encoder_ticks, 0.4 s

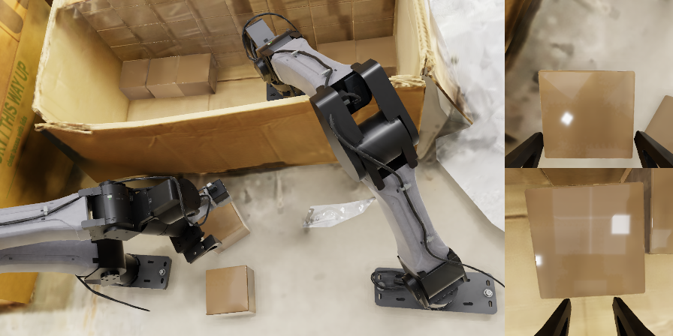R joints 36 124 98 -47 12 34, 404 -50 60, 33 0 -94, 1 -100 1, 43. L joints -69 60 33 -44 -4 -13, 93 121 68, 19 -27 -94, -81 -58 0, 92. Camera -115 -204 853, 38 27 -88, 10 -96 -25
2463,3458,3160,1509,2188,2432,43,1266,2726,2422,1547,2004,1898,92

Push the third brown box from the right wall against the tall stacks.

2444,3509,3194,1566,2202,2407,42,1266,2743,2372,1614,2003,1897,92
